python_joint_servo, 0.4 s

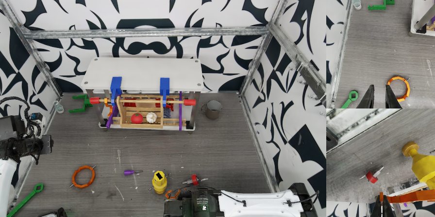R joints 87 55 45 -76 27 -68, 84 -168 132, 46 5 -89, 37 89 25, 4. L joints 16 60 64 -58 7 11, 268 366 223, 57 6 -82, 9 -100 -1, 18. Camera -110 -83 889, 63 0 -77, -1 -100 -1
right.servo_j([1.514, 0.966, 0.794, -1.322, 0.476, -1.192])
right.gripper.move(0.004)
left.servo_j([0.286, 1.053, 1.114, -1.008, 0.124, 0.187])
left.gripper.move(0.018)

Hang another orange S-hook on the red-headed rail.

right.servo_j([1.249, 0.725, 0.948, -1.312, 0.343, -1.454])
right.gripper.move(0.000)
